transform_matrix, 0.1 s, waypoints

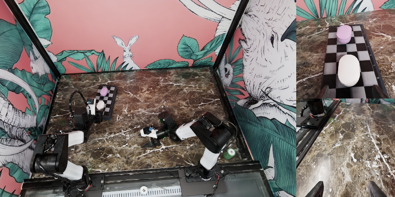R 179 4 64, -15 91 -39, 99 16 -2, 61. L 382 256 87, 86 -20 -47, -22 -97 0, 61. Camera -166 -9 986, 56 -4 -83, -7 -100 -1
right matrix: -0.049 0.987 -0.153 0.179 0.388 0.160 0.908 0.004 0.920 -0.015 -0.391 0.064; gripper: 0.061
left matrix: 0.463 -0.224 0.858 0.382 -0.102 -0.975 -0.199 0.256 0.880 0.005 -0.474 0.087; gripper: 0.061

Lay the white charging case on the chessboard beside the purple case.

right matrix: -0.047 0.987 -0.153 0.179 0.388 0.159 0.908 0.005 0.920 -0.017 -0.391 0.064; gripper: 0.062
left matrix: 0.427 -0.240 0.872 0.383 -0.102 -0.971 -0.218 0.256 0.898 0.004 -0.439 0.100; gripper: 0.062
